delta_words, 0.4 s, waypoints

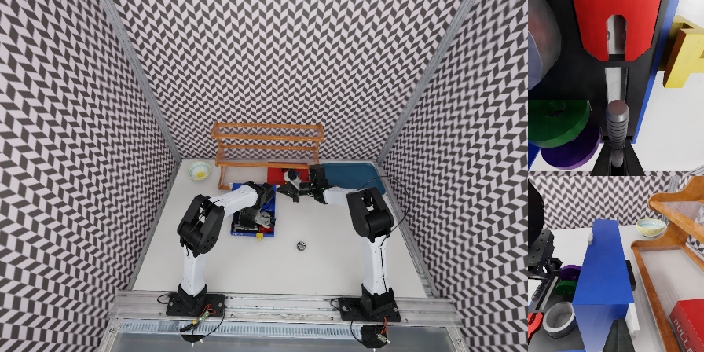R 57 787 575, -96 25 12, 13 1 99, 0. L -98 850 438, -31 95 3, -6 1 -100, 12. Camera 908, -1 77 64, 100 1 0

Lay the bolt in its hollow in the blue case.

R down 1 cw 1 L right 1 down 7 tipleft 1 close 12
